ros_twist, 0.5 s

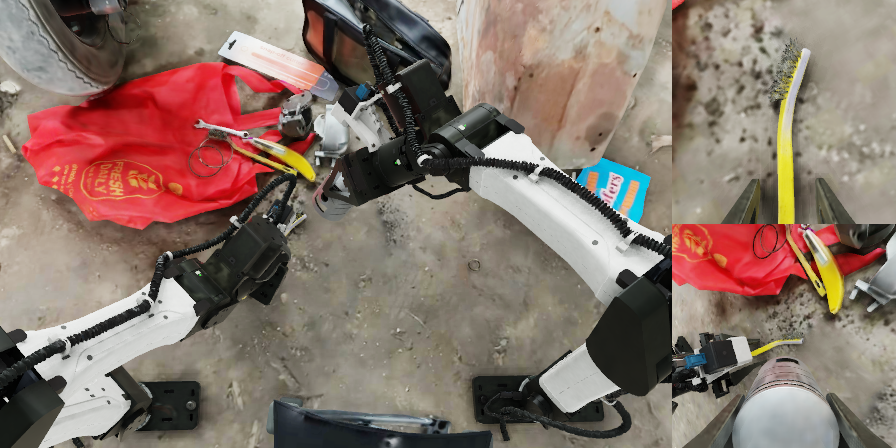R 304 -7 146, 3 62 -79, 50 -69 -53, 57. L 223 111 16, 41 -25 -88, -52 -85 1, 39. Camera 32 38 834, 29 -5 -96, -2 -100 4

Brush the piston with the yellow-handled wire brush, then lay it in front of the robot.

right_twist: {linear: {x: 0.001, y: 0.001, z: 0.000}, angular: {x: 0.00, y: 0.00, z: 0.00}}
right_gripper: {position: 0.017}
left_twist: {linear: {x: 0.000, y: -0.001, z: 0.001}, angular: {x: -0.02, y: 0.00, z: -0.01}}
left_gripper: {position: 0.000}
